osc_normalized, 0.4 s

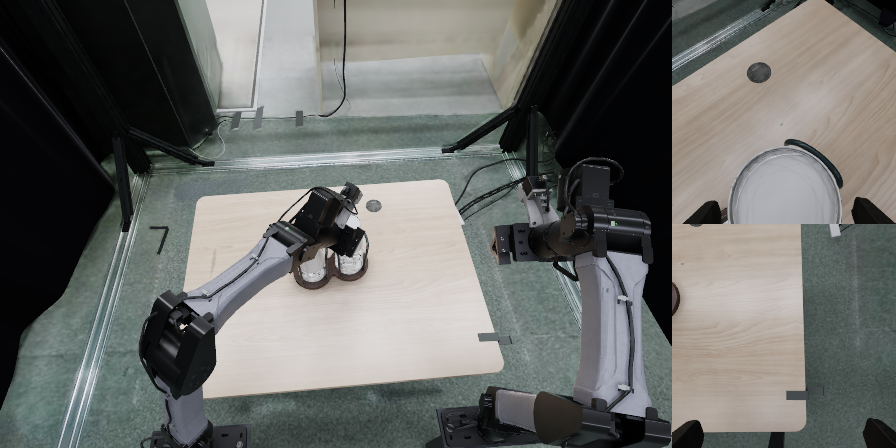R 269 -353 315, 44 2 -90, -2 -100 -3, 92. L 414 -36 196, 56 -46 -69, -64 -77 0, 77. Camera -86 9 954, 56 -2 -83, -7 -100 -2

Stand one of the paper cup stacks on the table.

[0.000, 0.000, 0.000, 0.000, 0.000, 0.000, -1.00, 0.005, -0.003, -0.068, 0.028, 0.032, 0.006, -0.65]
